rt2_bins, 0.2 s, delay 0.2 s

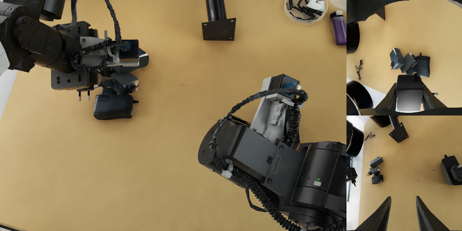R 205 -33 132, 64 26 -72, -19 -86 -47, 48. L 326 202 138, 30 -22 -93, -95 -3 -30, 43. Camera -4 0 701, 38 10 -92, 3 -99 -10

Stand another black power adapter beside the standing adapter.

0 126 143 125 146 117 119 124 127 111 126 125 148 138 149
